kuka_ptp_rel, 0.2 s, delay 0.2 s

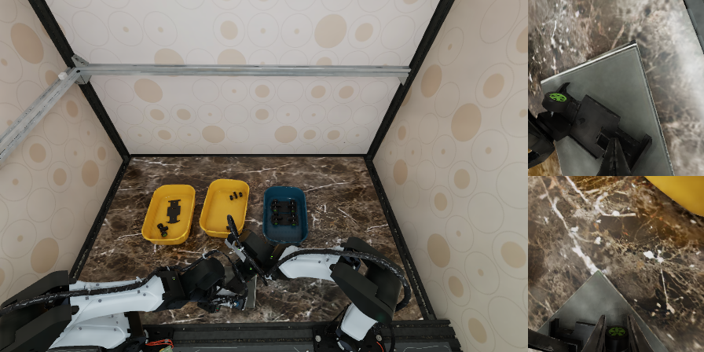R joints 56 95 45 -5 -7 17, 199 26 31, 21 55 -81, 69 -67 -28, 20. L joints -61 74 25 -9 4 50, 128 50 21, 20 -50 -84, -88 28 -37, 0. Camera -116 -44 866, 65 -2 -76, -2 -100 2

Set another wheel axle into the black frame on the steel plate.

R: PTP_REL {A1 0.06, A2 -0.13, A3 -0.11, A4 0.05, A5 0.03, A6 0.05}
R: GRIP(15.5)
L: PTP_REL {A1 -0.18, A2 -0.03, A3 -0.02, A4 0.03, A5 -0.28, A6 -0.49}
